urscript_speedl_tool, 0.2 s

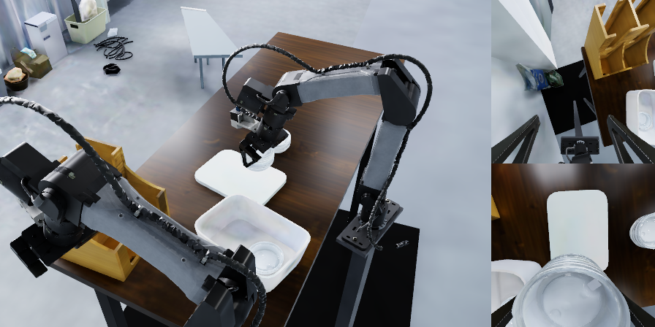R 30 799 962, -27 95 19, 62 2 78, 89. L -309 611 498, -38 87 32, 63 -1 78, 93. Camera 939, 0 65 76, 100 0 0

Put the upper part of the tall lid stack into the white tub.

speedl(in_tool([-0.052, -0.132, -0.015, -0.01, 0.01, 0.00]), a=5) # right
rq_move(29) # right
speedl(in_tool([0.000, 0.000, 0.000, 0.00, 0.00, 0.00]), a=5) # left
rq_move(0) # left
